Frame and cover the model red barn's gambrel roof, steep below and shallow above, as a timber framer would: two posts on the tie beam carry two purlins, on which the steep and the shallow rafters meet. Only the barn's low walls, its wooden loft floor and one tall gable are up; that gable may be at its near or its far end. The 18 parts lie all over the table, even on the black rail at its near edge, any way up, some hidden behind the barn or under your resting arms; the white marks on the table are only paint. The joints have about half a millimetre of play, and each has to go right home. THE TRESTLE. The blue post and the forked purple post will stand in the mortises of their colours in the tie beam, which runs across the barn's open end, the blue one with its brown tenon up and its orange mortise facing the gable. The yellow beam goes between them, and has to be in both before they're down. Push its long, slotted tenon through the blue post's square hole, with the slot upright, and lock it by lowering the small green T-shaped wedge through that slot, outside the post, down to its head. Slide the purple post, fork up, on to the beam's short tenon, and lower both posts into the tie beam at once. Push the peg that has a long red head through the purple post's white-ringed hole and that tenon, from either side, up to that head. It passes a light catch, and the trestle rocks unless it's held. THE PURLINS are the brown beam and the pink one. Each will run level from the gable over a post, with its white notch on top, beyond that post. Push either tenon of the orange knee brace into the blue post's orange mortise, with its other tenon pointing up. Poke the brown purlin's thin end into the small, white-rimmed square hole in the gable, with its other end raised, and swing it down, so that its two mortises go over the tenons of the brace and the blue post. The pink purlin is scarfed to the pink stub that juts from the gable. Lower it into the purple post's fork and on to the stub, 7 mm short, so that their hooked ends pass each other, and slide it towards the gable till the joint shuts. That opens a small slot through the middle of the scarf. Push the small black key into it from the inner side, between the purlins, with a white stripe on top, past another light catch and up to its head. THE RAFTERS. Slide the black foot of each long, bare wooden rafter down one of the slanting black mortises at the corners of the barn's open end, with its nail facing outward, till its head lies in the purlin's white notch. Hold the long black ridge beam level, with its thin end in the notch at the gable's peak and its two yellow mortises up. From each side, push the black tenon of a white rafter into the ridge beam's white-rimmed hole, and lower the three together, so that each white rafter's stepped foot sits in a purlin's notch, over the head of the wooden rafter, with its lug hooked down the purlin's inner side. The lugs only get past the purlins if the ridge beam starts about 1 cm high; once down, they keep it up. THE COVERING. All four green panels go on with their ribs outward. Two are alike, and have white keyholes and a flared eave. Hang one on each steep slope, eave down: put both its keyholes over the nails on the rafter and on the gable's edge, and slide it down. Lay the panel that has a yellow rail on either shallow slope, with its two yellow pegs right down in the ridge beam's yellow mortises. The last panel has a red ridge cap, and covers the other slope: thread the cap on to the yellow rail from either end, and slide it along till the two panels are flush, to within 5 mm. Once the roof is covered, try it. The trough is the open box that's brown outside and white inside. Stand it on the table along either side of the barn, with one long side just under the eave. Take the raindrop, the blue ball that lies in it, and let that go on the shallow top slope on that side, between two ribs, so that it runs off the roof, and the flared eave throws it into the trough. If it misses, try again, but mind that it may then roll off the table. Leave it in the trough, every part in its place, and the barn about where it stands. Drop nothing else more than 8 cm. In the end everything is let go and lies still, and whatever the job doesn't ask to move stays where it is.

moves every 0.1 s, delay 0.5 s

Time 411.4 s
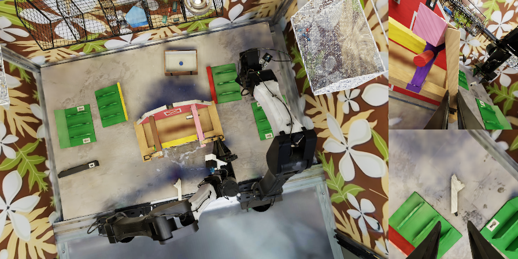C585 R558704323522593531582500442044 L521693258471500596579444524013

L500490500
L500489499
L500490499501501499490
L499490499500501501490
L498490499500501503490
L497490499499501503490
L496490499499501504490
L495490499499500504490
L495489498499500506490
L494489498498500507490
L493488498498500507490
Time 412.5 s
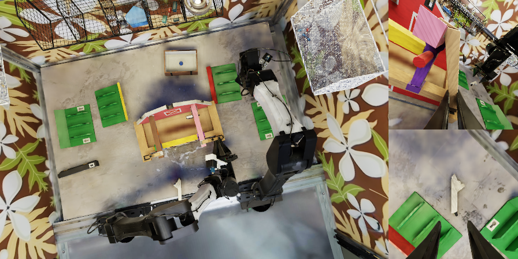C585 R558704323522593531582500442044 L521693258472500596580445523013

L493488498498499507490
L493490498498498506490
L493492498499498505490
L493492498499497504490
